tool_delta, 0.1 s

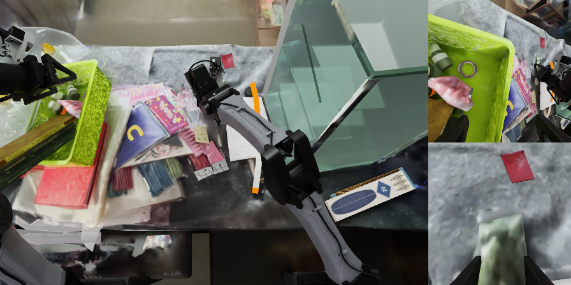R 9 757 503, 11 73 67, 99 -7 -9, 45. L -365 541 389, 45 77 46, 84 -54 9, 75. Camera 773, 0 92 40, 100 0 0

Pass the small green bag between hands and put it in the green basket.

R515488435515498502486 L486557515483499487501
